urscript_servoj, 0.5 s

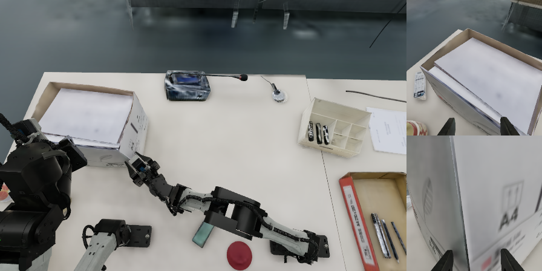R joints 73 148 91 58 23 1, 258 297 96, 65 76 0, 76 -65 -3, 46. L joints 0 45 70 -58 -28 -17, 218 390 354, 74 47 -48, 54 -84 0, 43. Camera 58 26 835, 38 2 -92, 5 -100 0
servoj([1.2691, 2.5846, 1.5834, 1.0077, 0.4005, 0.0228]) # right
rq_move(129) # right
servoj([-0.0034, 0.7852, 1.2205, -1.0090, -0.4944, -0.2926]) # left
rq_move(138) # left

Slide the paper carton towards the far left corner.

servoj([1.2491, 2.6238, 1.7113, 0.8907, 0.2991, 0.0197]) # right
rq_move(130) # right
